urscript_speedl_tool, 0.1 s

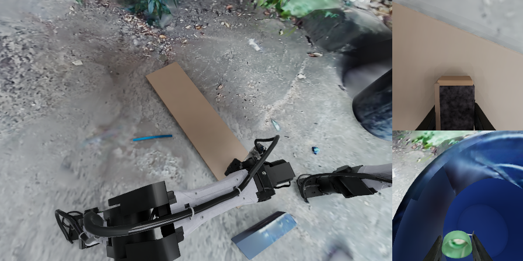R 815 284 327, 2 66 75, 100 3 -6, 33. L 200 592 63, 16 96 23, 82 0 -57, 39. Camera 632, 7 93 35, 100 -8 0

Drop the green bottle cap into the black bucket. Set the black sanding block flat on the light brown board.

speedl(in_tool([-0.015, 0.119, -0.014, -0.11, 0.15, 0.16]), a=5) # right
rq_move(179) # right
speedl(in_tool([0.000, 0.007, 0.022, 0.00, 0.00, 0.00]), a=5) # left
rq_move(164) # left
